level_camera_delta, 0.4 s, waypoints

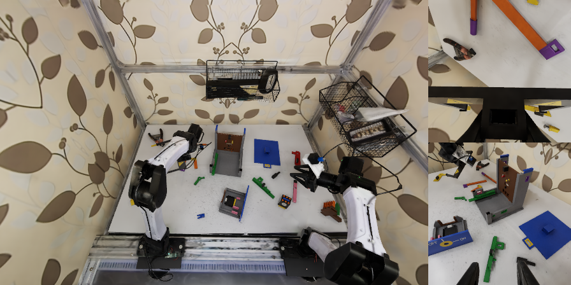R 333 648 369, -70 43 57, 64 1 77, 37. L -197 744 531, -49 79 36, 26 52 -81, 34. Camera 889, -1 78 63, 100 1 0

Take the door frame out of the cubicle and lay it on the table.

R500500500500500500501 L435566540448524523489
